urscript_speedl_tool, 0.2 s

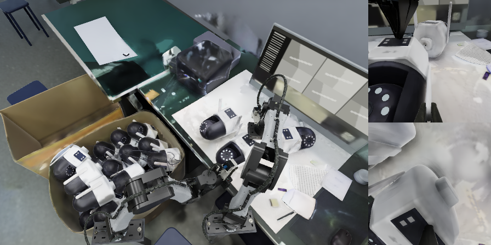R 298 838 469, -12 99 12, 99 12 -4, 0. L 208 873 341, 84 16 52, 53 2 -85, 7. Camera 981, -1 83 55, 100 1 0

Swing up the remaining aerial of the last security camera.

speedl(in_tool([0.000, 0.000, 0.000, 0.00, 0.00, 0.00]), a=5) # right
rq_move(255) # right
speedl(in_tool([0.075, -0.003, 0.018, 0.02, 0.28, 0.00]), a=5) # left
rq_move(242) # left
